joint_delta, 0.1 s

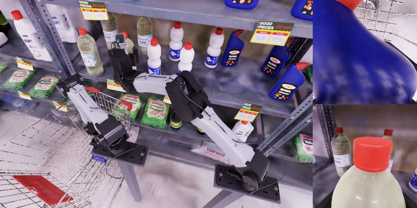R joints 65 156 128 27 50 -2, 406 339 167, 97 26 -1, 26 -97 4, 79. L joints 58 174 62 20 -1 63, 123 429 -339, -3 -3 -100, -8 -100 3, 87. Camera -249 22 672, 60 16 -79, 26 -97 0

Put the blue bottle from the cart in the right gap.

R500502497490500504460 L508461487498505512460
